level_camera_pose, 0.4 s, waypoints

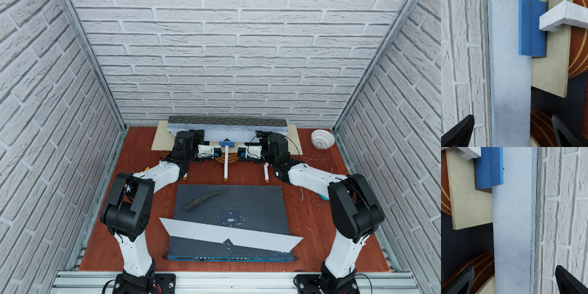R 163 724 618, -28 40 87, 2 -91 42, 87. L -69 729 624, 34 41 84, -3 90 -43, 87. Camera 890, 1 78 63, 100 -1 0
R541681404472540587502409542087 L483682406534541584497590457087

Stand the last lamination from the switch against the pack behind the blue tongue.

R539681365471582550503448586088 L481681367533581548497552414088
